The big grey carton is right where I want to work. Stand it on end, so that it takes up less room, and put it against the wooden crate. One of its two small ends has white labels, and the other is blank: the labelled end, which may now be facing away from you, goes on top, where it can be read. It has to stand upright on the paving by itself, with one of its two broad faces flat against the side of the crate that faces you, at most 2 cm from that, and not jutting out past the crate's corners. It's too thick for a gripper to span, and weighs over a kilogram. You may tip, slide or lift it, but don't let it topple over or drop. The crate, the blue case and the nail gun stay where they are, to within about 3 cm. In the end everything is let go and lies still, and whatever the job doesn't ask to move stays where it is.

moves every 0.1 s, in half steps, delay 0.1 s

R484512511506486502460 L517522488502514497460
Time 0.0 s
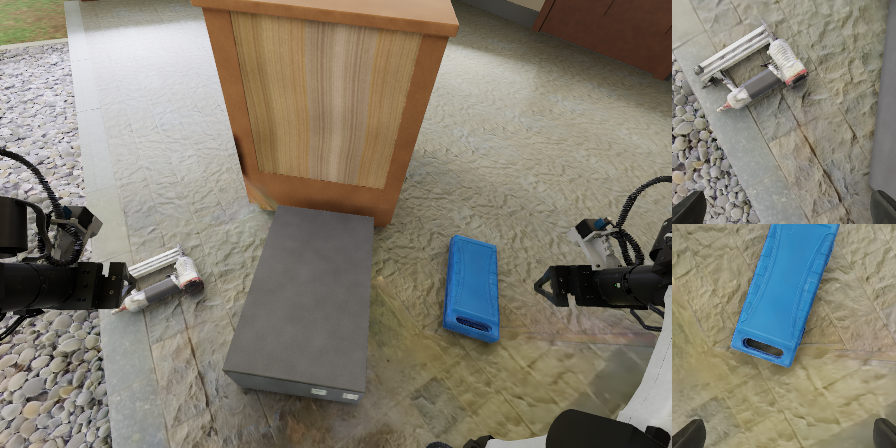C550 R614622318498590544600502501094 L407618312498586550600501503094

R467526523512472504460 L536544477505530494460
R467522520512472504460 L536536477508528493460
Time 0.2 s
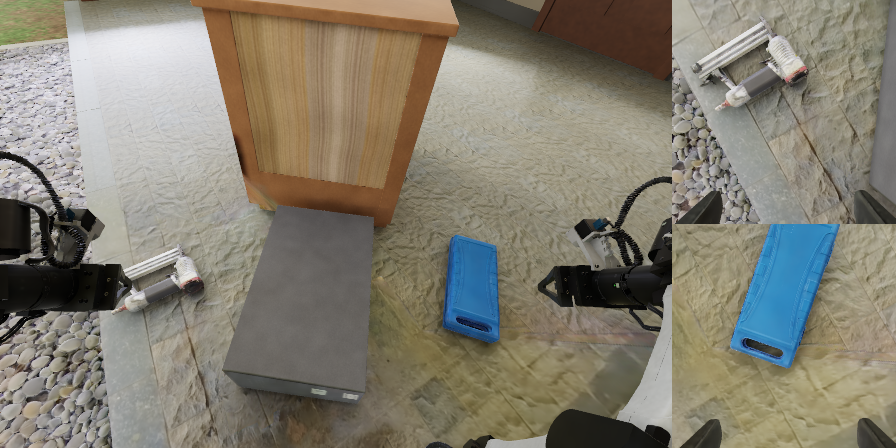C550 R614625318495590543600503504056 L408624310500588547600500499055

R456510524519466502460 L544518476519534492460
R446500527527460501460 L548514477525540491460
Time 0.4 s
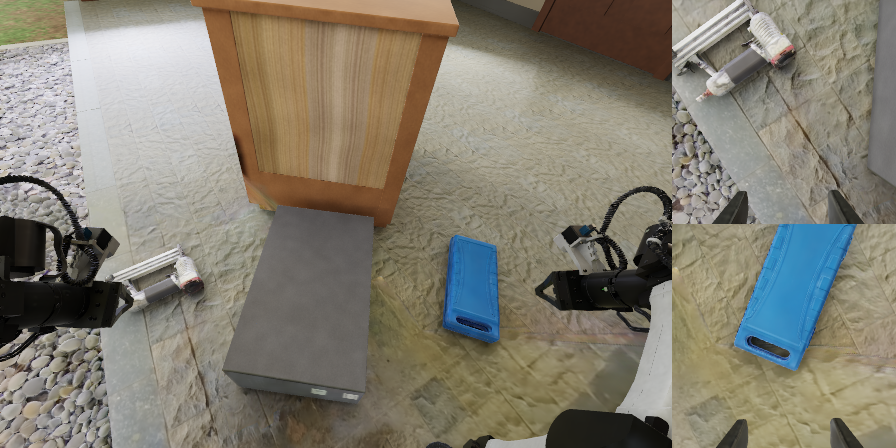C550 R612629320492590543599505509027 L411627307505588547600498493027

R447500522527464501473 L546518477520538490474
R444502523527462501491 L551520474519540489491
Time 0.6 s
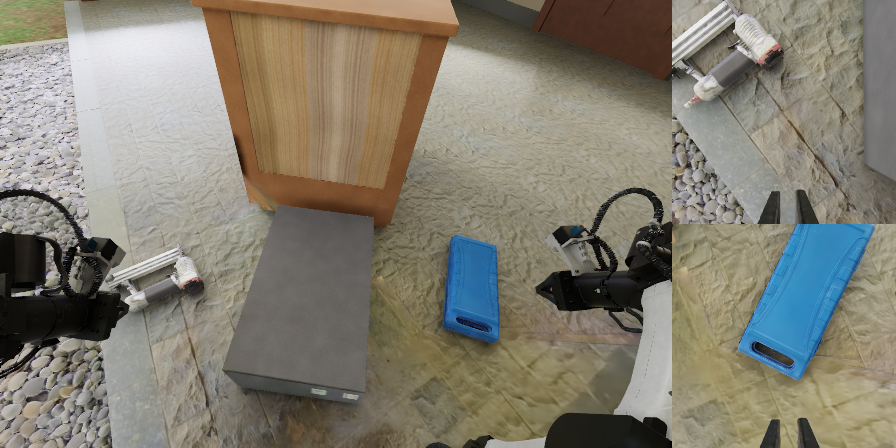C550 R609632321487588545598506518000 L414631303511587548599496485000

R443500524529460502500 L555522472519542489500
R444500523526460502500 L553524470516540489500
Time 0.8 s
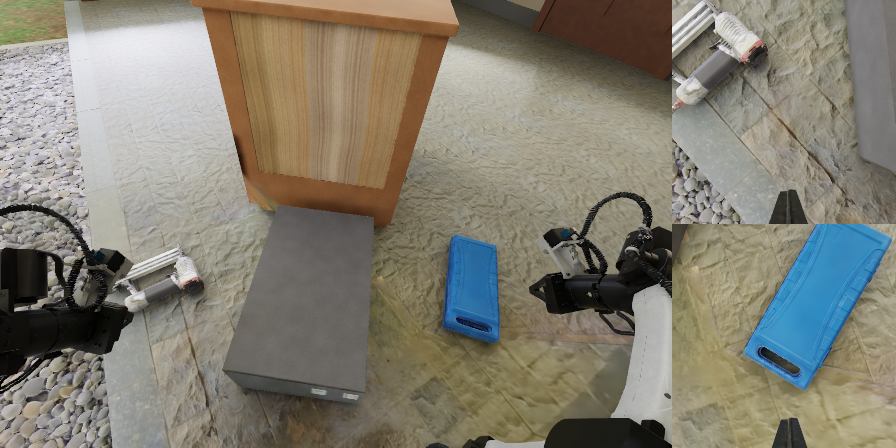C550 R606634323483586548597506525000 L417634301517586548597494476000

R441502520528460504500 L555524464519542489500
R437504519529458505500 L557526463520542487500
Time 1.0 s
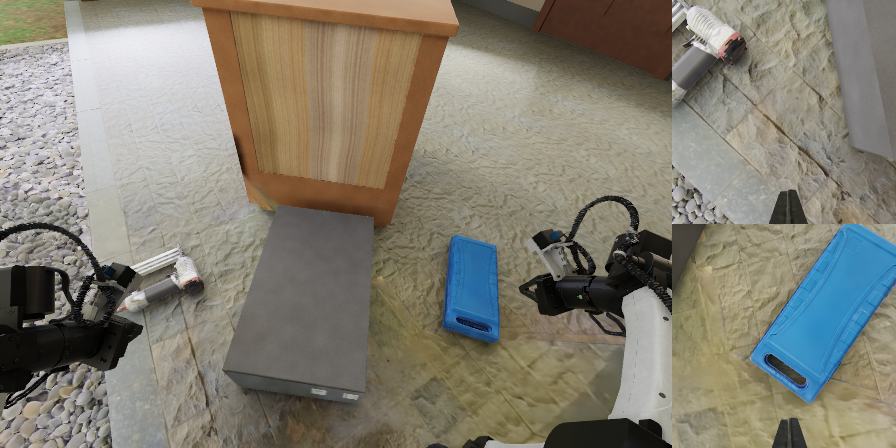C550 R603636324478584549594506533000 L420637298523585547595493468000

R438502515528460504500 L554526463517540488500
R438500515529460505500 L558524461518542486500
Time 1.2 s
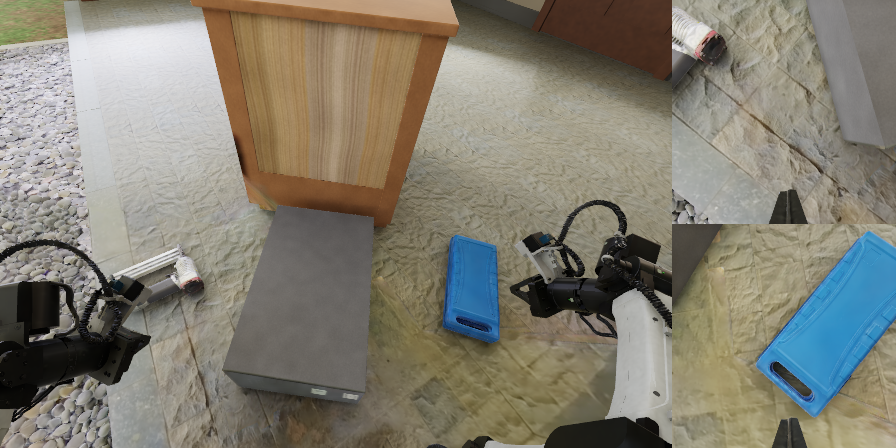C550 R599639325472582549591506541000 L424642293529584546591491460000

R435502515530458503500 L560526458517542485500
R437502512529462505500 L557528458515540484500
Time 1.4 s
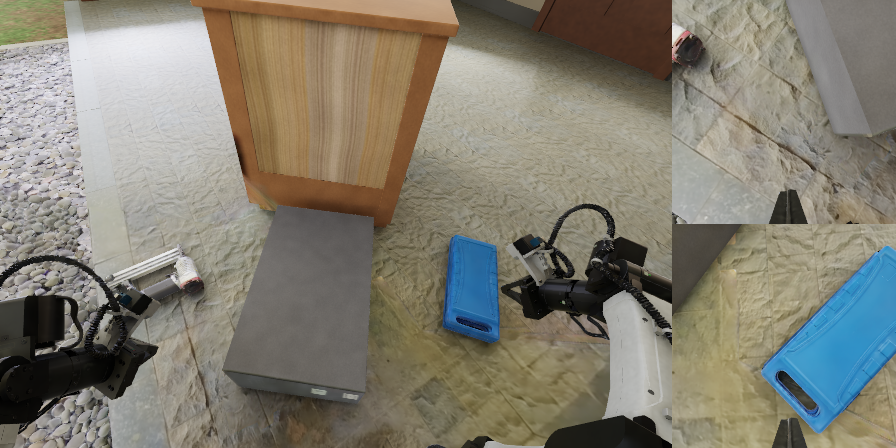C550 R596641326467580550587505548000 L427645290535582545587489452000

R434502510529460505500 L559528457515542484500
R435500508528462506500 L559528457515540484500
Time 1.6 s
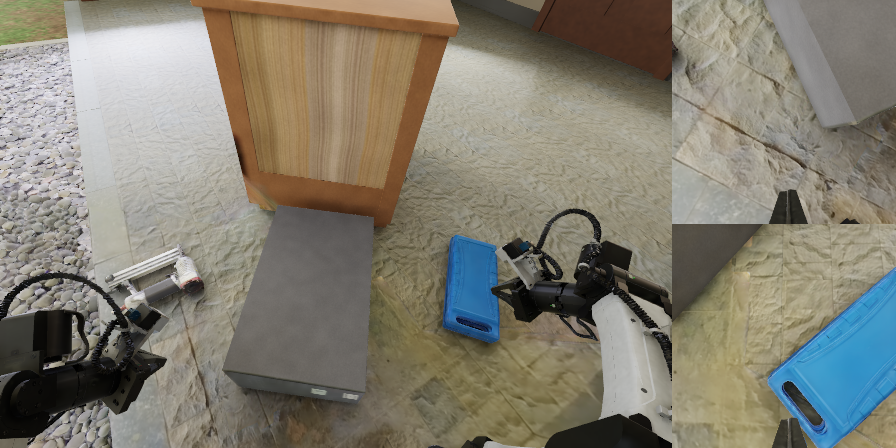C550 R592644327462578550583504555000 L430649287540581543582488445000

R437498507528462506500 L557528456515538484500
R451490505524470506500 L544514469513530487500
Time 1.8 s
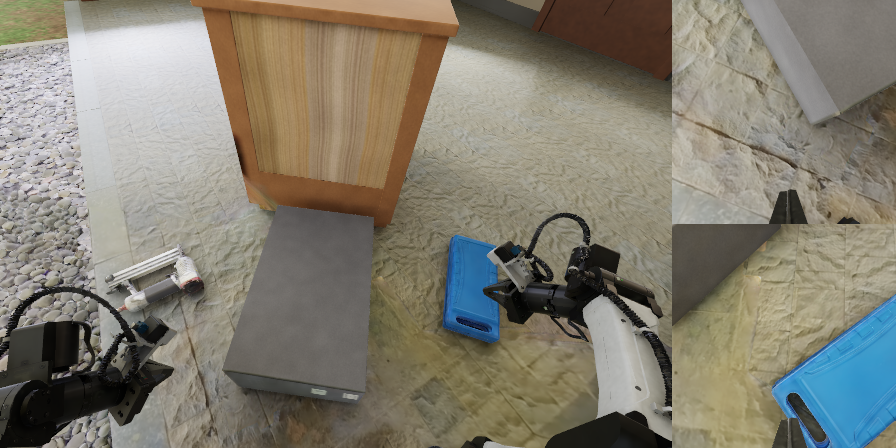C550 R589646327457575550578503562000 L433653283545579541578487439000

R458488503524474506500 L541508473513528487500
R459488501521476506500 L538508477510526487500
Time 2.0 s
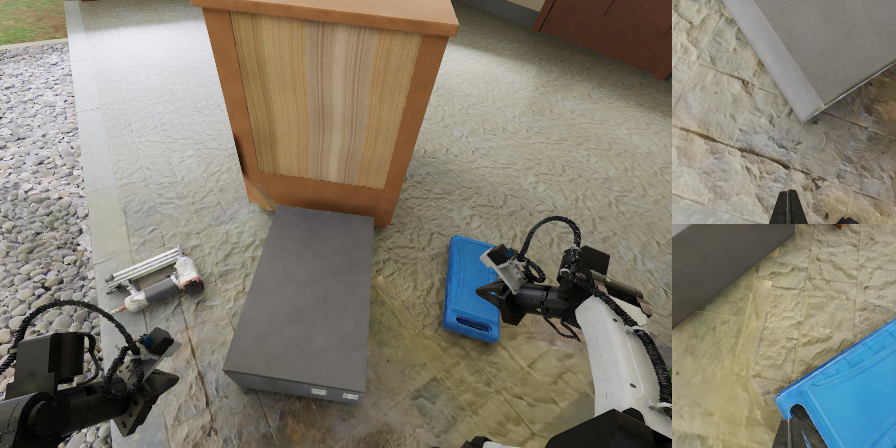C550 R587647328455573550575501566000 L435654282548578540575488435000

R457492497518478506500 L539512472508524486500
R460490497518478506500 L535506474510522487500
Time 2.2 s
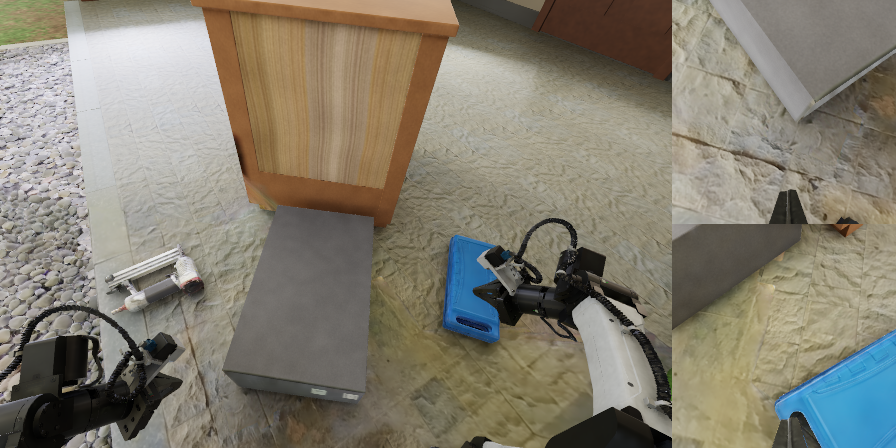C550 R585648328452572550572500569000 L437656280551577538572487431000

R462488496515482507500 L532500479510520487500
R465486496515484507500 L530500480507518488500
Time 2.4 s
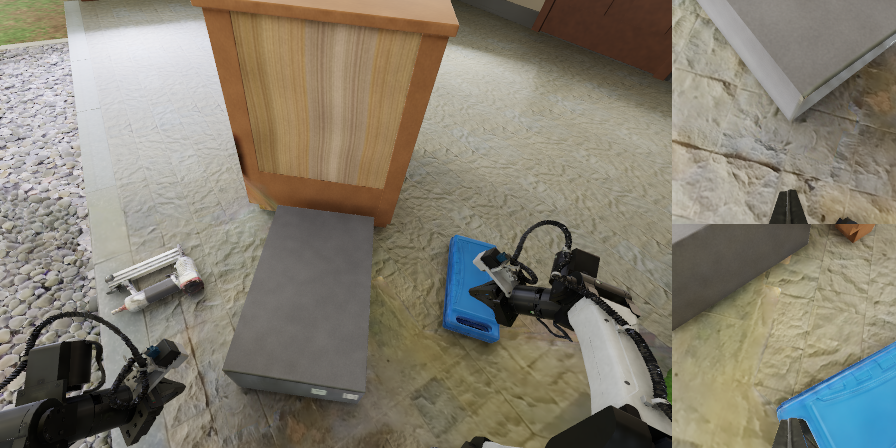C550 R584649328450571550570499571000 L438657279552576538569488429000

R465484496514484505500 L530500480505518486500
R468484496514484505500 L529502479505516486500
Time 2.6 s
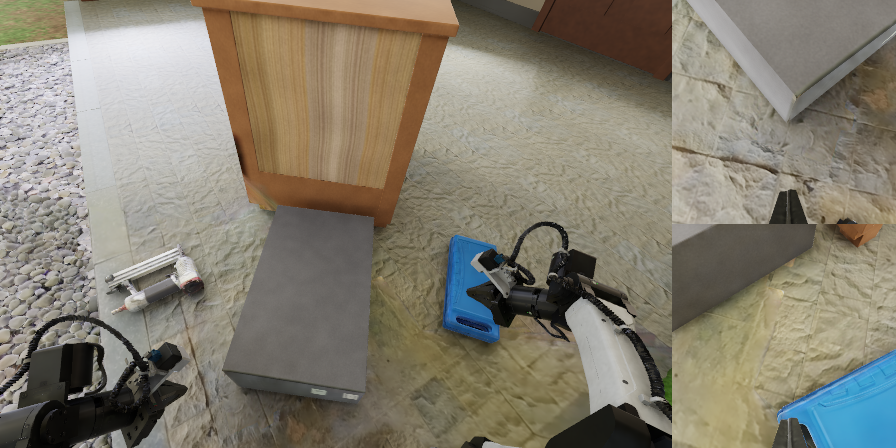C550 R583650328449570549569499573000 L438658278554576537567487427000

R468484496514484505500 L530500478505516486500
R471486492512486507500 L527498481504514488500
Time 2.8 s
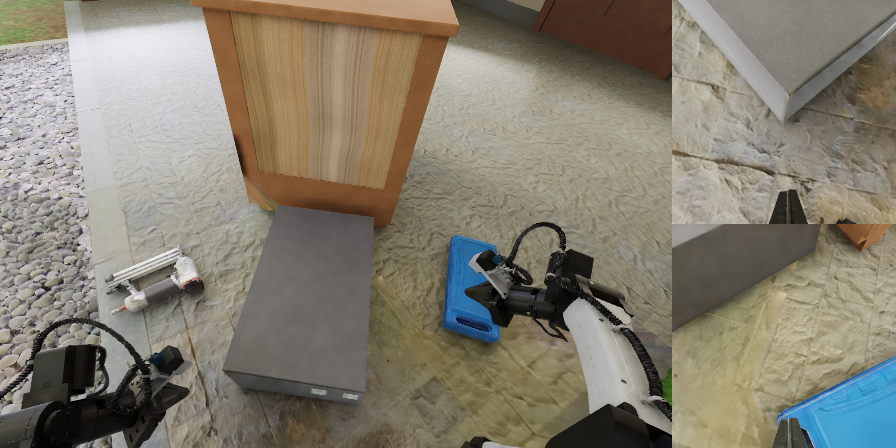C550 R582650329448570549567497574000 L439660277555575536566487426000

R473484492509490507500 L524492486504512488500
R478482493509492507500 L523490487503510490500
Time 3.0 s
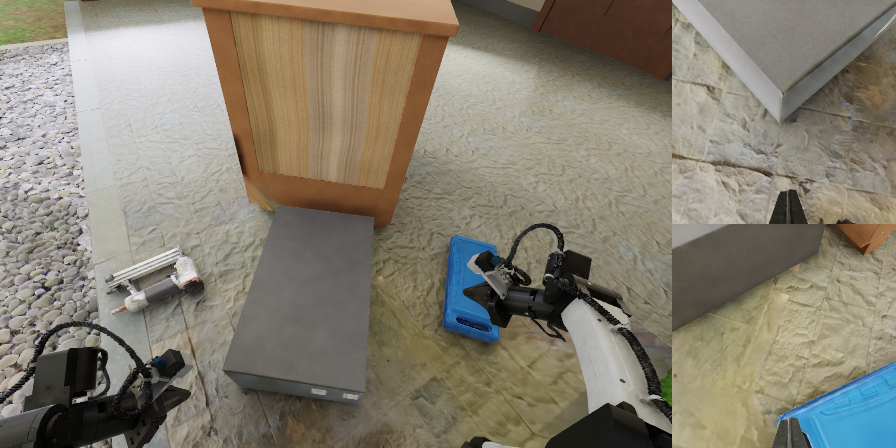C550 R581651328447569549566497575000 L440660277556575536564488424000

R479480494508492506500 L520490487503508490500
R478480493508492506500 L520490487503508490500
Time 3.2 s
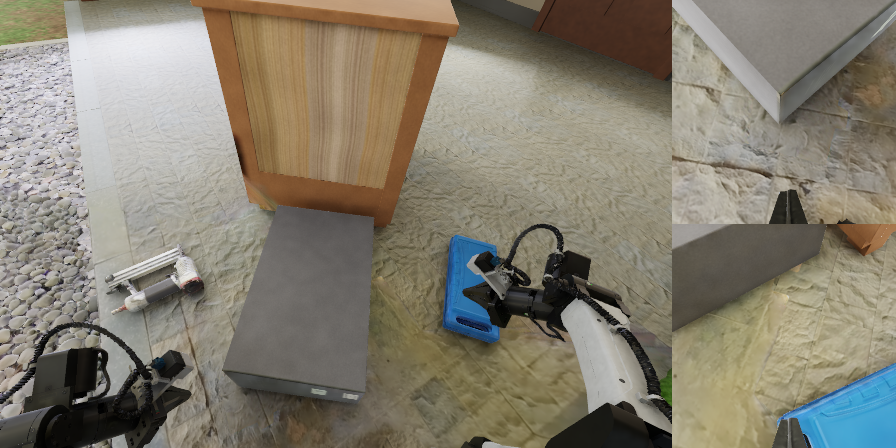C550 R581651329447569549566497575000 L440660277556575536564488424000

R478480493508492506500 L519490489503506490500
R481482493506494505500 L516492489502506491500
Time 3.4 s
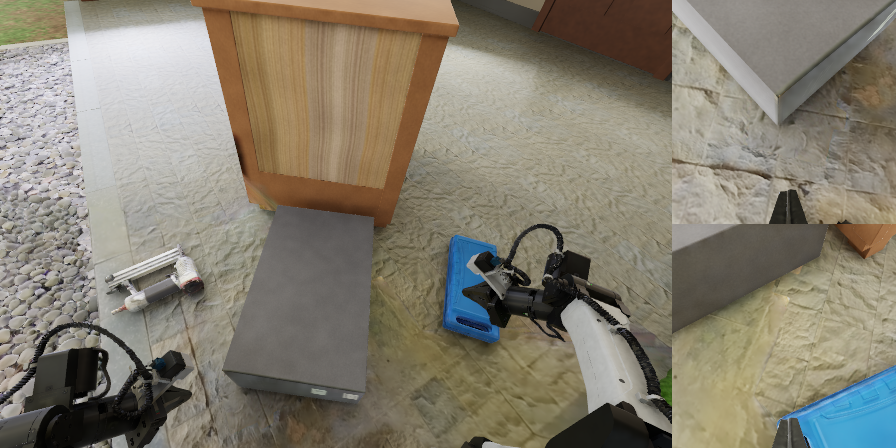C550 R580650329446568550565496576000 L441659277558573536563488423000

R488488493504496505500 L512494491501504493500
R492496494 L508498493
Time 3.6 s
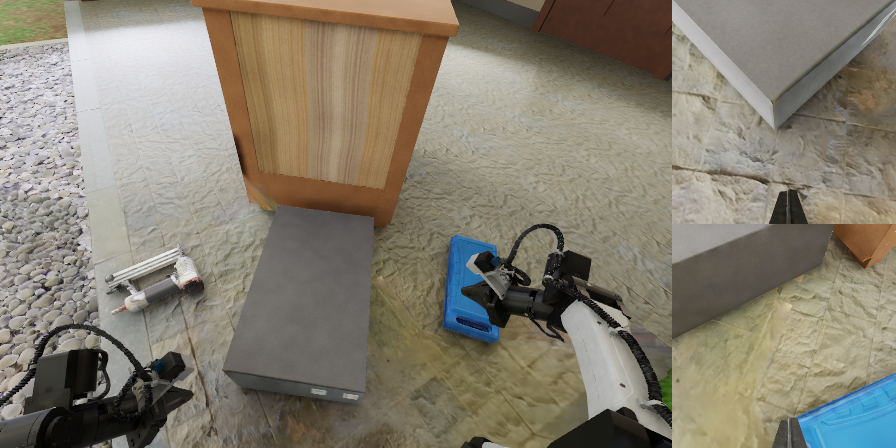C550 R579648328444566551564494577000 L441658277559572537562489422000

R495502496 L505500494
R500504497 L501502496
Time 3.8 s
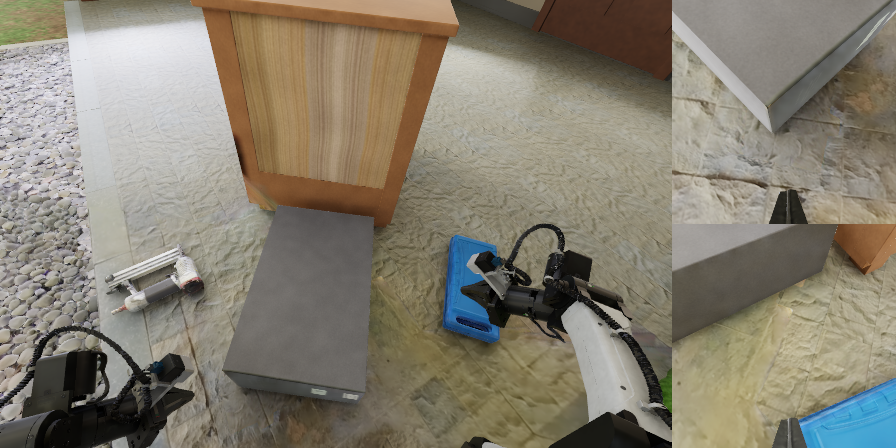C550 R579648328444565551563495577000 L442658276560571536561488422000

hold
hold
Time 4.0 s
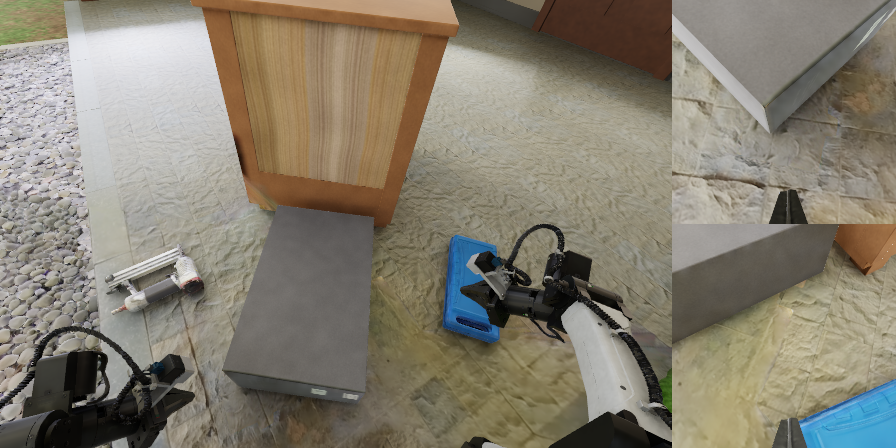C550 R579648328444565551563495577000 L442658276561571536561488422000

hold
hold
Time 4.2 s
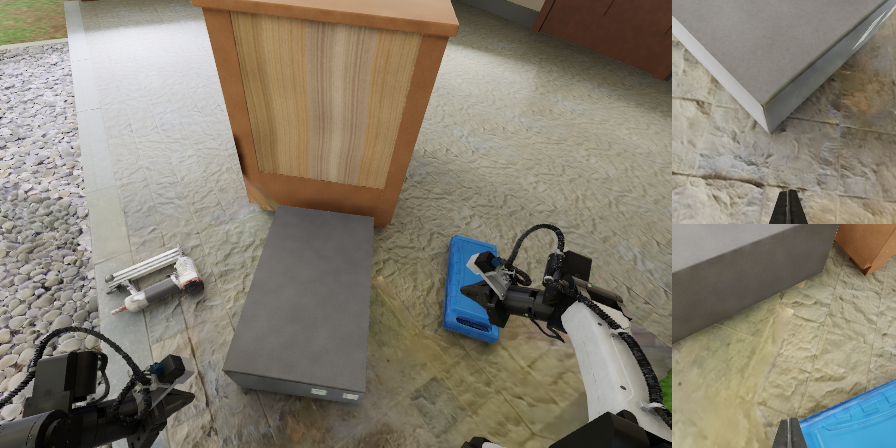C550 R579648328443565551563495577000 L442658276561571536561487422000

hold
hold
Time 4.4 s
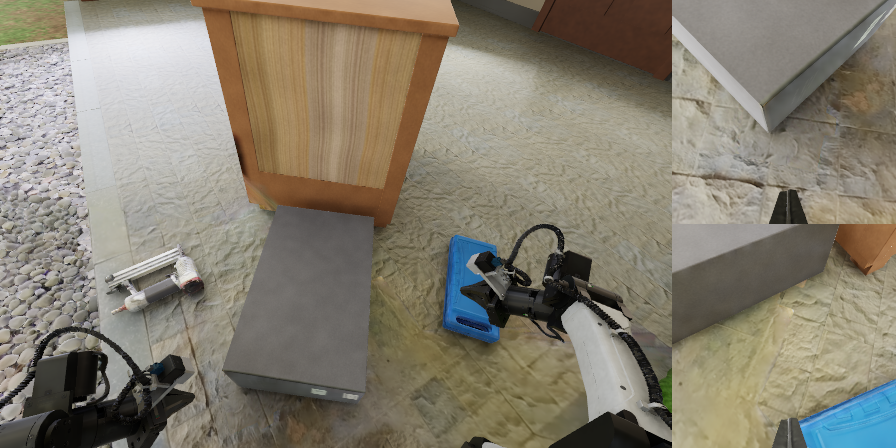C550 R579648328443565551563495577000 L442658276561571536561487422000

hold
hold
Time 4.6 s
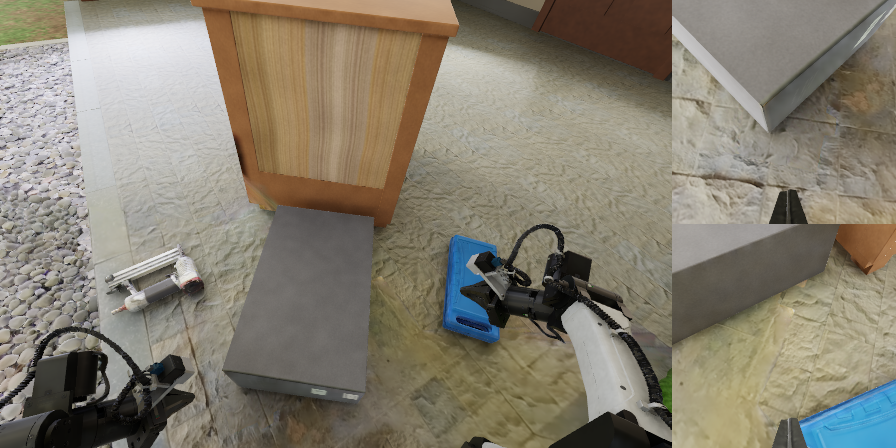C550 R579648328443565550563495577000 L442658276561571536561487422000

R476518494504486501500 L499510524495502494500
R452534490512472504500 L496516548491506485500
R430546486518460506500 L493524568489508481500
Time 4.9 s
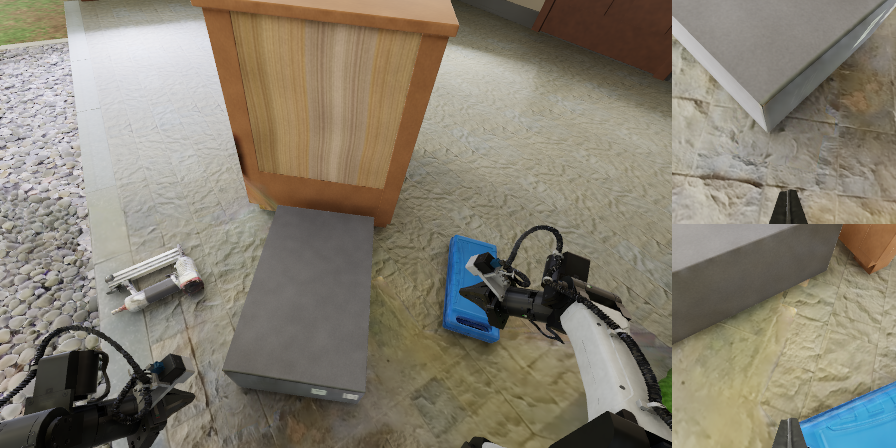C550 R576651326440565547560497580000 L443659276563571531559481422000

R423542491528456506500 L490522581496508479500
R449522504528468504500 L493510565508506486500
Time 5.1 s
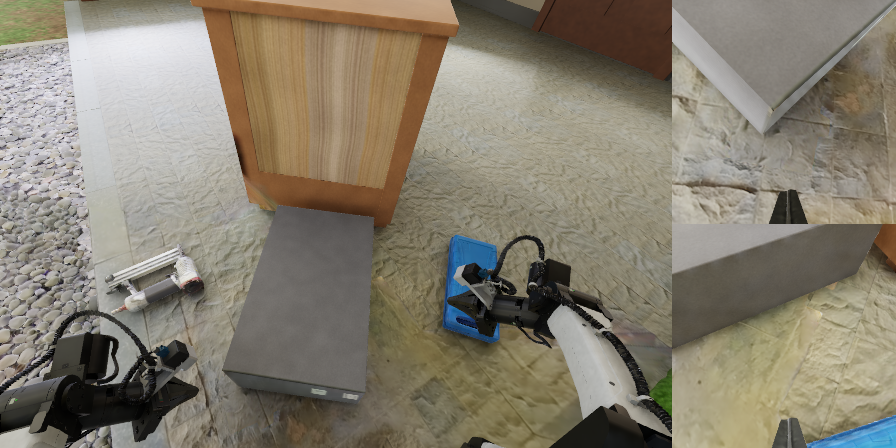C550 R569655323433562541551497586000 L442663281568569523556470423000

R451522505529468505500 L493506568512506484500
R446526504531466506500 L494504574513506483500
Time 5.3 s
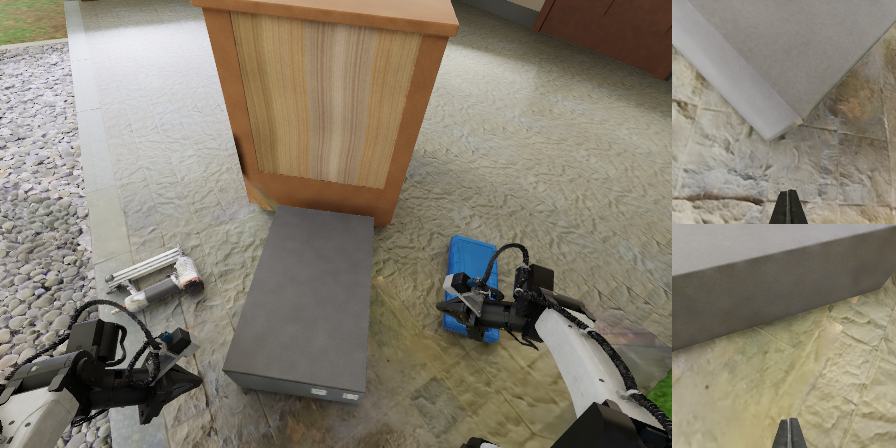C550 R566657323430559539544493589000 L442665285571567522554468422000

R450526502525470507500 L494502566509504485500
R446532498525468507500 L494504574509504485500
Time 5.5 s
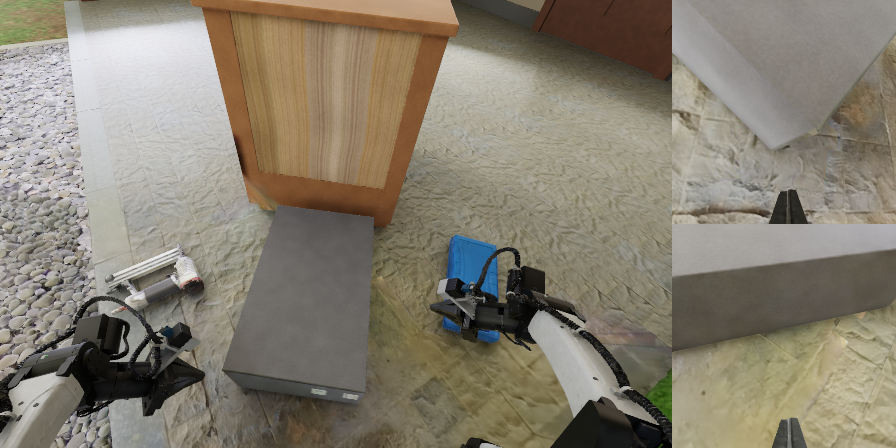C550 R560660321425556535536490593000 L442668288575563517551461423000

R444532497528464506500 L494500579512504484500
R453528499525470507500 L496498570513504487500
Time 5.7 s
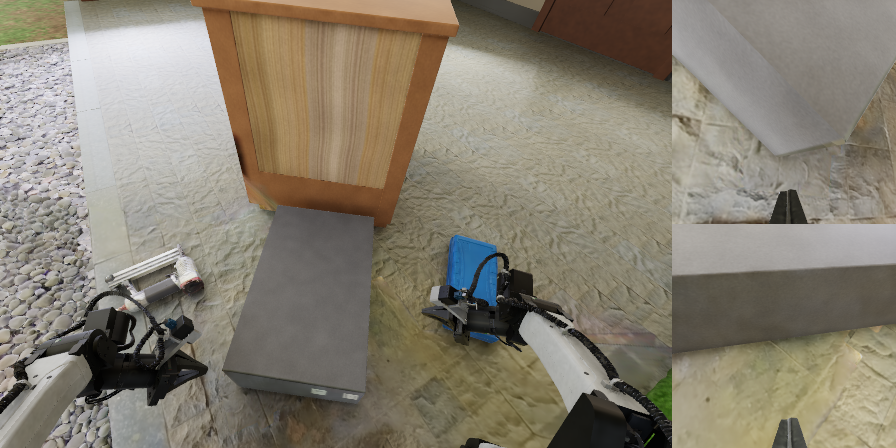C550 R556663320422554532529485595000 L442668292578561517549459423000

R449532494524468508500 L501506571509504485500
R445534490528466509500 L506510573509506482500
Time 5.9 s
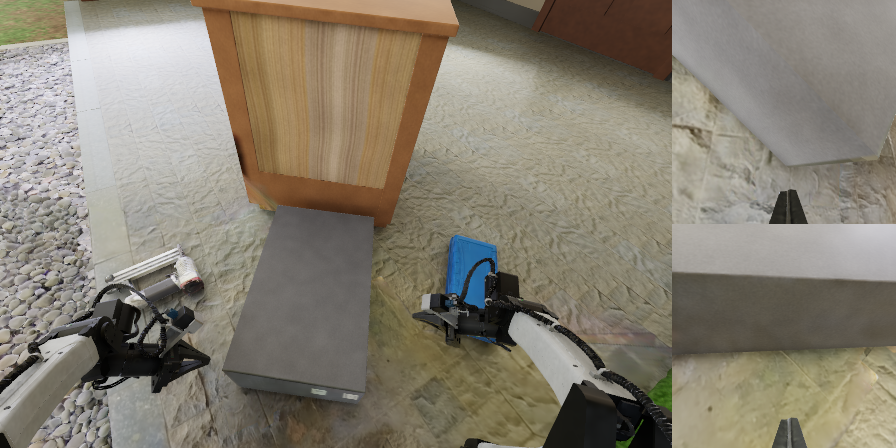C550 R553665319419551528522482596000 L441670296580558516547457423000

R453526492522472507500 L505506565509504485500
R450530486524468508500 L513510565509506482500
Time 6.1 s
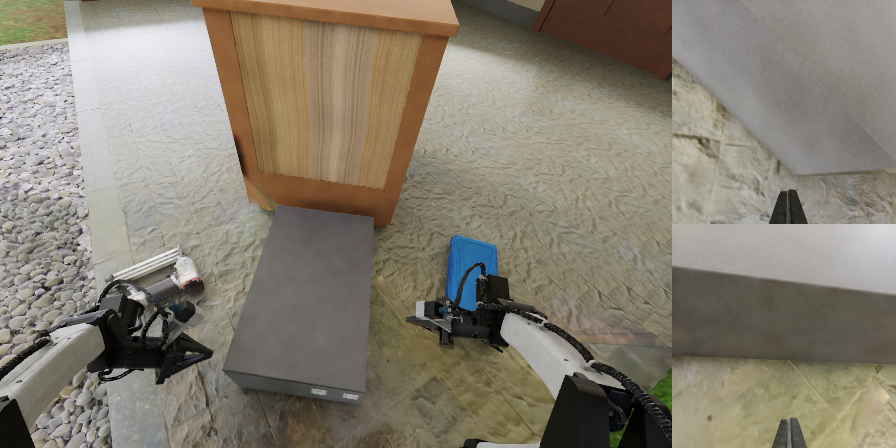C550 R548669317415549522513479597000 L442672300583554514544453424000

R448530485528466509500 L520510566507508481500
R457528487522472507500 L518508559506506482500
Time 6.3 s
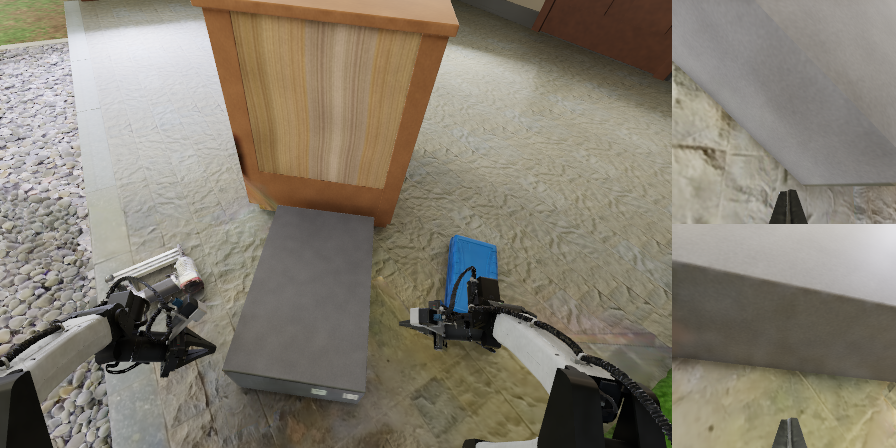C550 R544670315413546518506474596000 L443674304585551513541451423000

R458528483522472507500 L520512556505506484500
R461524488524474508500 L522508550506504482500
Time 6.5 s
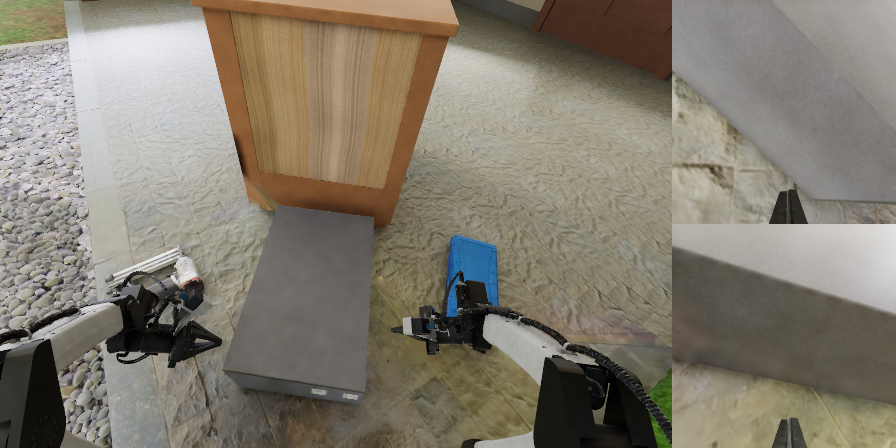C550 R541673313412545513500470595000 L444676306587547511538448423000

R459526484521472509500 L522508553505506484500
R471522488517480508500 L517506541505504486500
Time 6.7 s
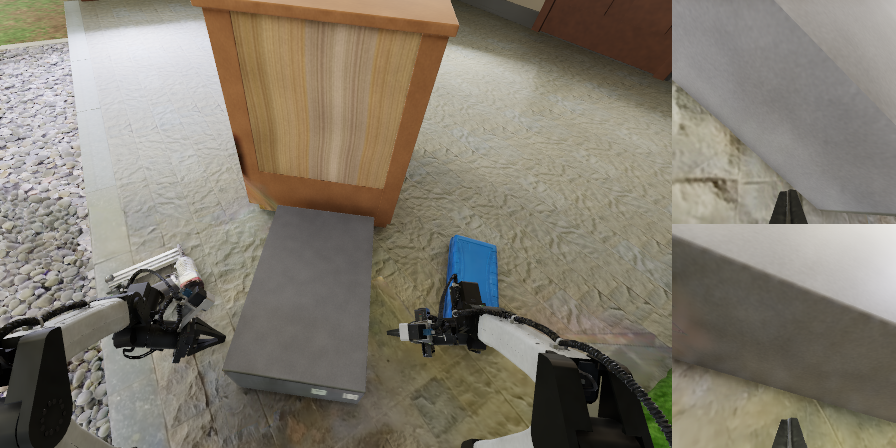C550 R538675311410543508493466594000 L446677309589544509534447423000

R476516492515484507500 L516502535504502488500
R479514491514486508500 L516502532504502488500
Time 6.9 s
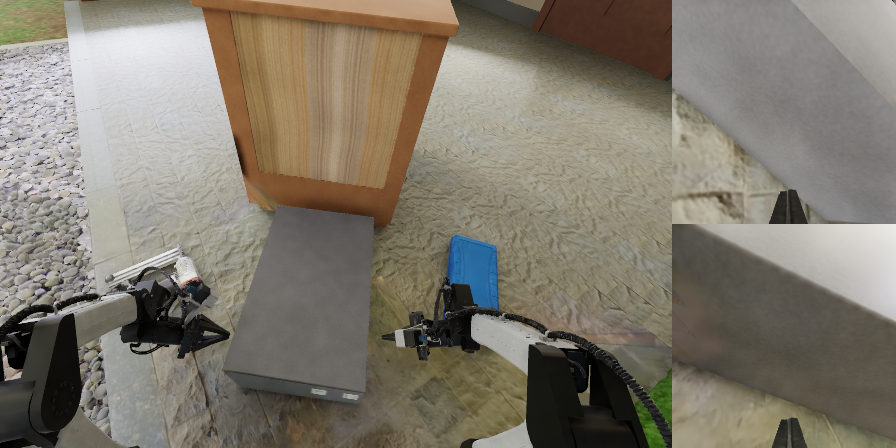C550 R537676311409542507489463592000 L447678311590542509532446422000

R477516490512486507500 L517504531503502490500
R480516490509486507500 L515504529502502491500
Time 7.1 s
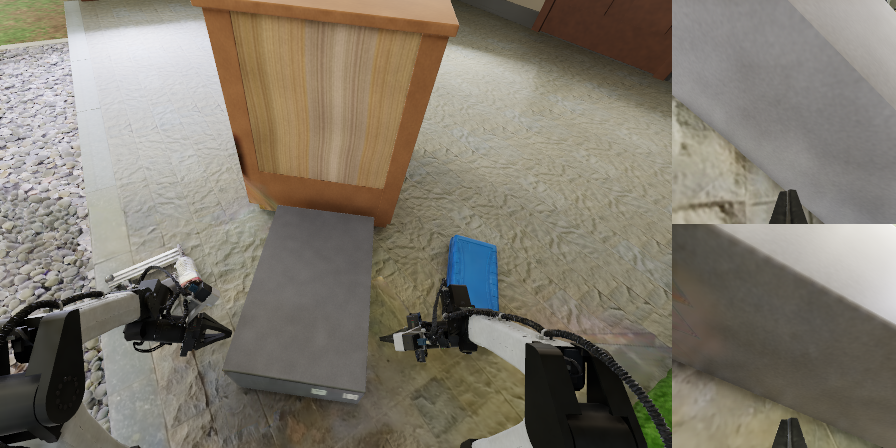C550 R535677310409541504486460591000 L448679312591540508530445422000

R482514491508488506500 L514502528502502491500
R483512492508488506500 L514502528500500490500
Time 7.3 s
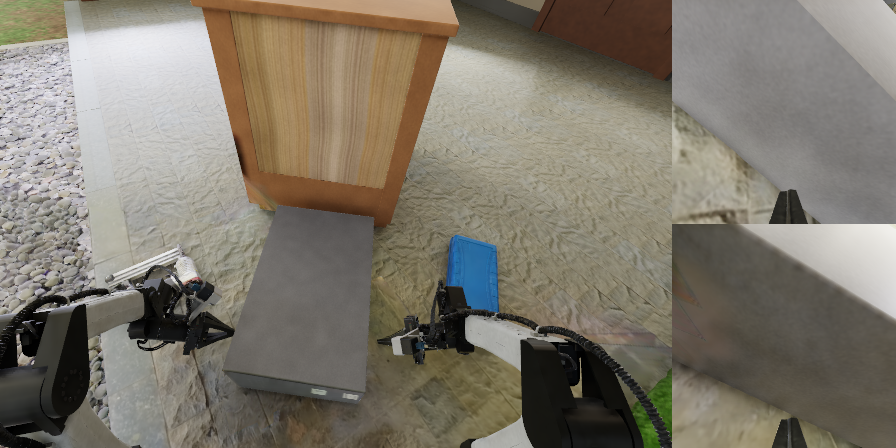C550 R534678309408540502484458589000 L449679313592539507529445422000

R483512492506490505500 L513504525499500492500
R485512491506490505500 L513504523499500492500
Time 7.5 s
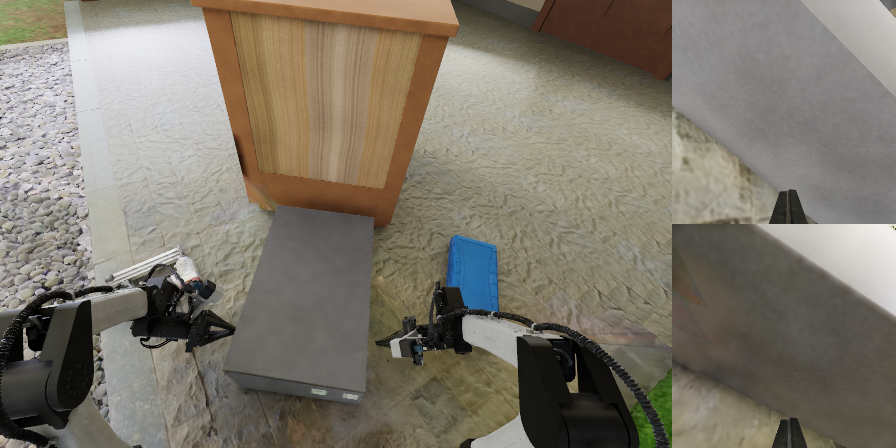C550 R533679308408539501482456588000 L450680314593537506528444422000

R488510493504492505500 L508502522501500493500
R492508497502496504500 L505500519
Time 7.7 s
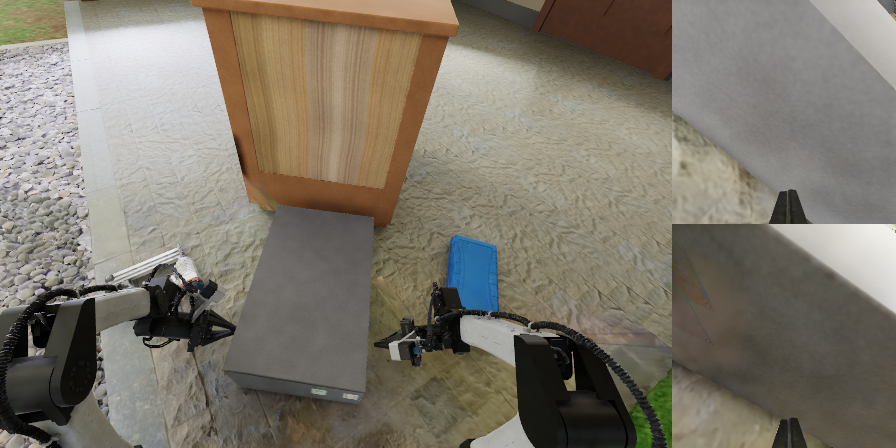C550 R532679307408539499480455587000 L450680315593536506527443422000

R496506499 L504498518
R496504499 L503496515
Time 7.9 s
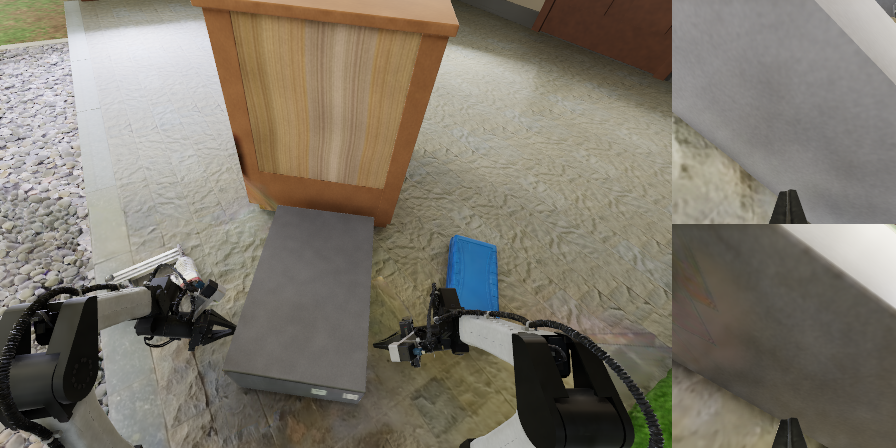C550 R532679307408539499480454587000 L450680315593536506527443422000

R496504499 L503498515
R496504499 L503498515
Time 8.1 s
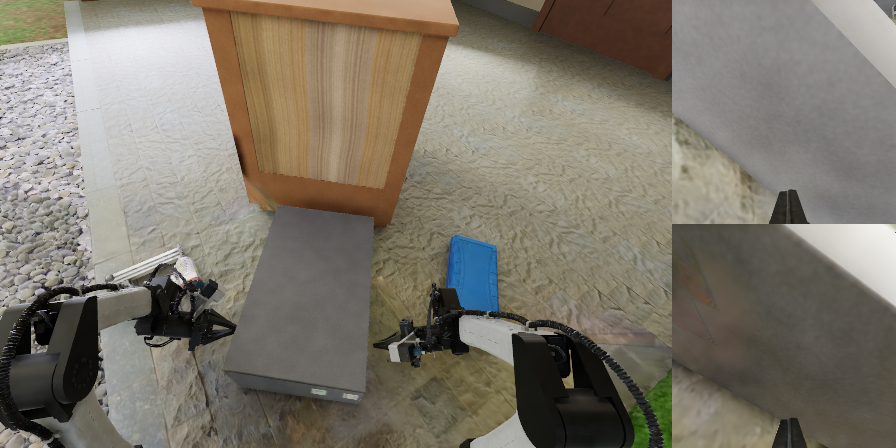C550 R532679307408538499480454587000 L450680315593535506527443422000

R496504499 L503500512
R498504499 L502500507
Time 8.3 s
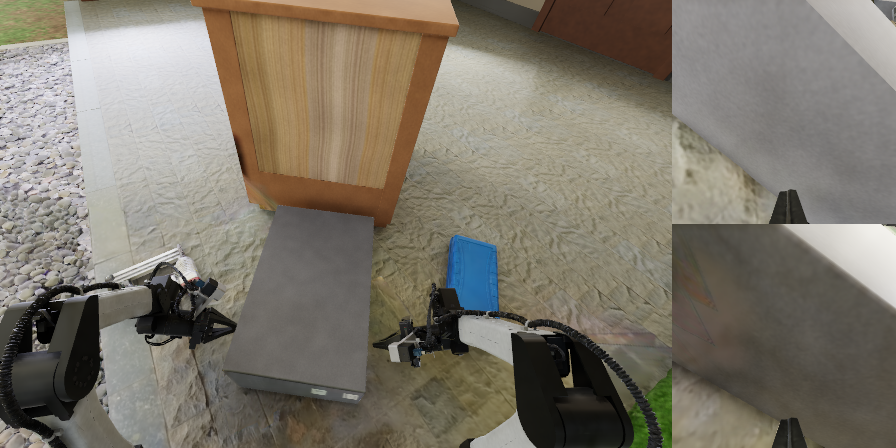C550 R531680307407538499480454587000 L450680316594535507526444422000

hold
hold
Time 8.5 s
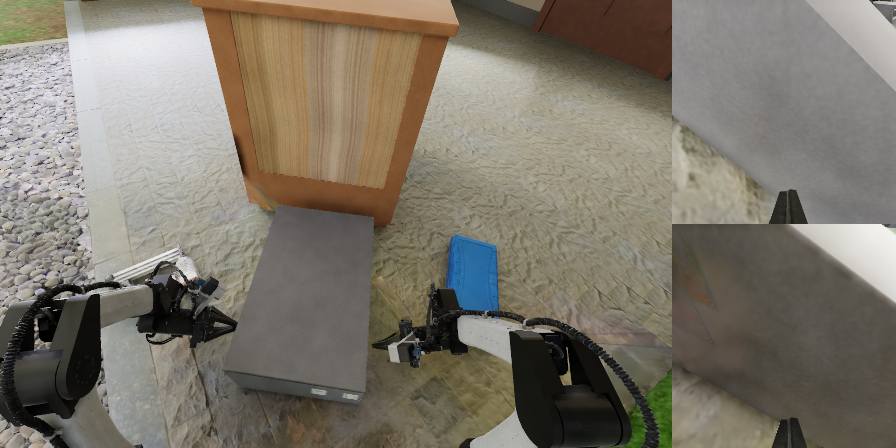C550 R531680307407537499480454587000 L451680317594534507526443422000

hold
hold
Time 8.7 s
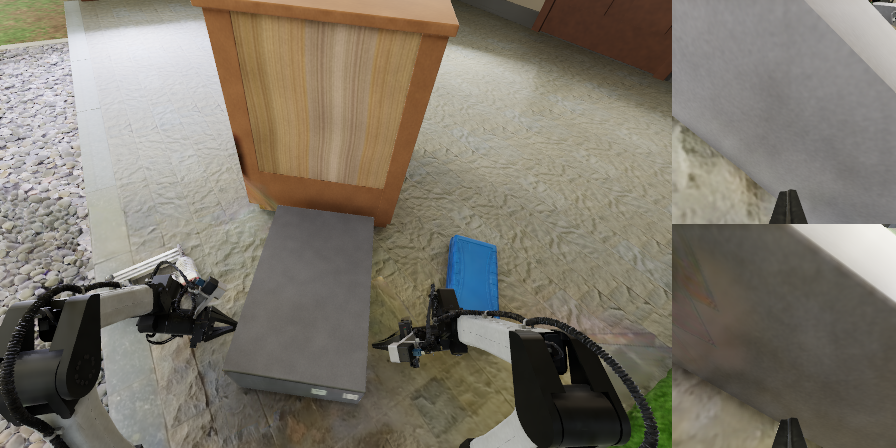C550 R531680307407537499480454587000 L451680317594534507526443422000

R490500503 L511500499
R480500503 L520500497
R475498503 L525498494
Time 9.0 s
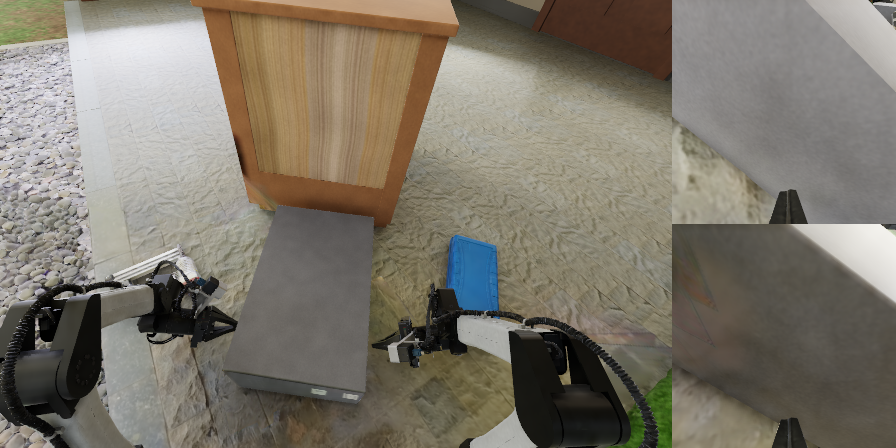C550 R530680307407537498479453586000 L452680317594534506526443422000

R476492504499500502500 L524496488498500499500
R481484508501500506500 L523488487499502494500
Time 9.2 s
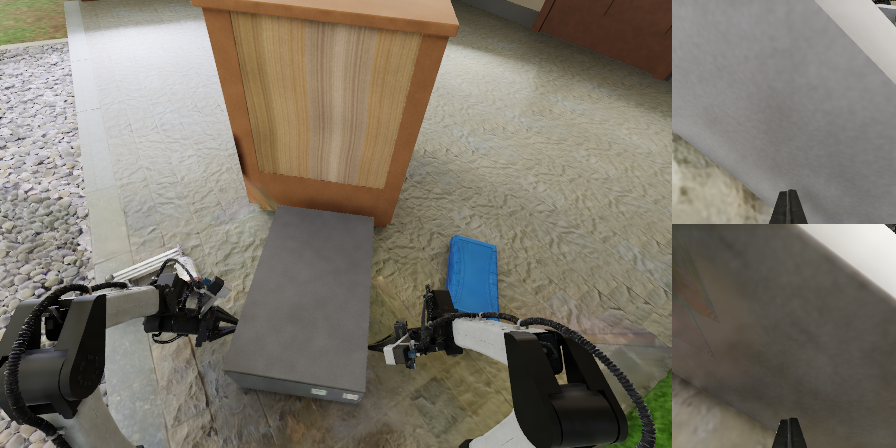C550 R528681306407537496478454586000 L454681317594534505525441423000

R484478508502498507500 L523478487503502492500
R481470505501496511500 L525470484503504490500
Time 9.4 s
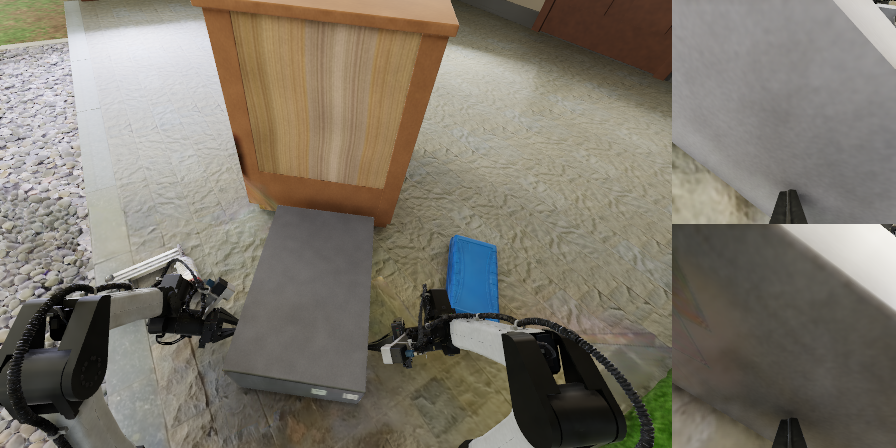C550 R527680307407536496478454586000 L455681316594533504524441423000

R476462502503494515500 L530464480504506485500
R472446496501494521500 L534448479503506480500
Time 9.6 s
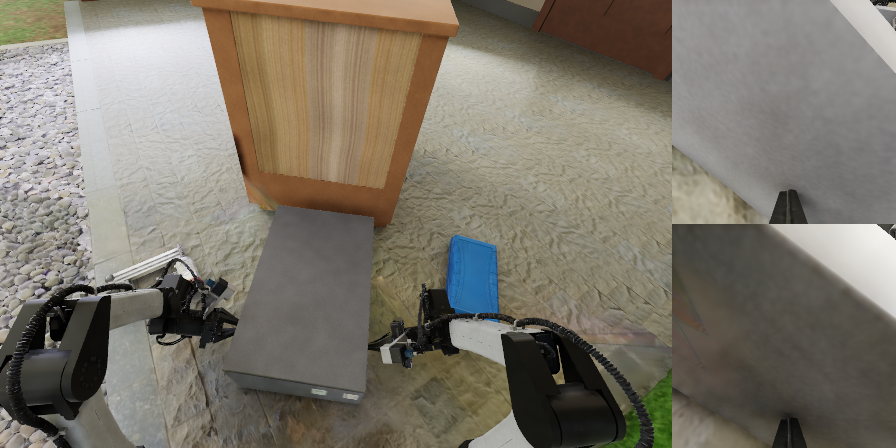C550 R527680307407536496478454586000 L455681316594533504525440424000

R471428492502492527500 L537430475502506474500
R471412482498494529500 L535414471497504475500
